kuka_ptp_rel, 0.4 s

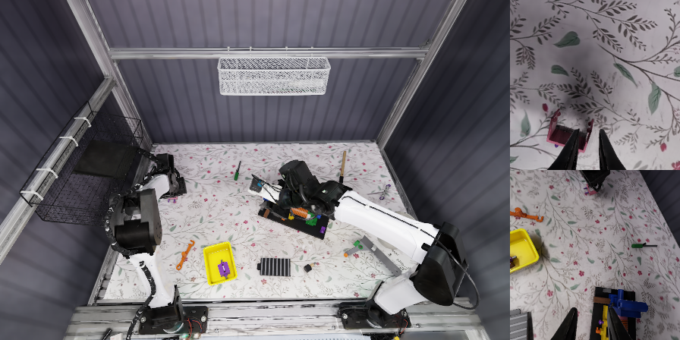R joints 44 88 73 -30 -10 -31, 291 22 208, 38 61 -70, 93 -29 24, 32. L joints 8 111 73 -24 -3 -7, 451 374 41, 45 12 -89, 25 -97 -1, 20. Camera -123 62 872, 63 -1 -78, -2 -100 0

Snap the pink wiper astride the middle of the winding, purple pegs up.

R: GRIP(32.0)
L: PTP_REL {A1 -0.15, A2 1.61, A3 0.83, A4 -0.30, A5 -0.12, A6 -0.06}
L: GRIP(21.0)
